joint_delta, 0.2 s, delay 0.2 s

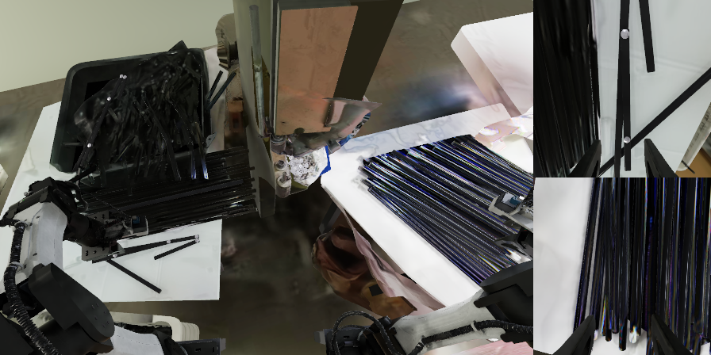R joints -66 116 108 -84 -20 -115, 205 -549 139, 29 18 -94, 73 -68 9, 50. L joints 32 101 74 -67 9 111, 268 363 71, 2 -18 -98, -98 -18 1, 39. Camera 54 12 798, 45 -3 -89, -7 -100 0

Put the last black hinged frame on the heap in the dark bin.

R500500500500500500499 L504512483529508516501
